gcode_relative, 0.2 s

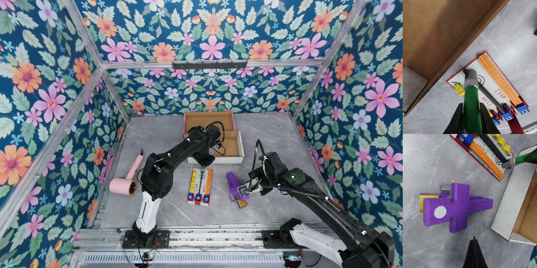R 201 -151 151, 29 41 -86, 81 38 45, 0. L 324 54 97, -1 -1 -100, -74 -67 1, 20. Camera -107 50 910, 61 1 -79, 0 -100 -2

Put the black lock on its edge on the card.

T2 G91 G1 X-0.4 Y0.8 Z0.0 A-0.2 B0.2 C7.8 S0.0
